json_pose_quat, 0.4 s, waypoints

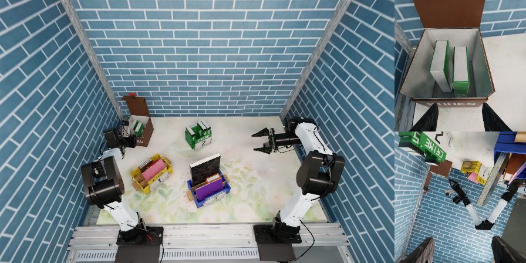R 341 -224 255, 12 93 -35, -94 0 -34, 64. L 479 419 138, 86 -12 -50, -13 -99 0, 52. Camera -130 60 895, 65 -1 -76, -1 -100 1
{"right": {"position": [0.341, -0.224, 0.255], "rotation": [0.490, -0.646, 0.507, 0.291], "gripper": 0.064}, "left": {"position": [0.479, 0.419, 0.138], "rotation": [0.033, 0.865, -0.059, 0.498], "gripper": 0.052}}

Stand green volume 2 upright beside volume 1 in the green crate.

{"left": {"position": [0.524, 0.412, 0.112], "rotation": [0.034, 0.864, -0.060, 0.500], "gripper": 0.051}}
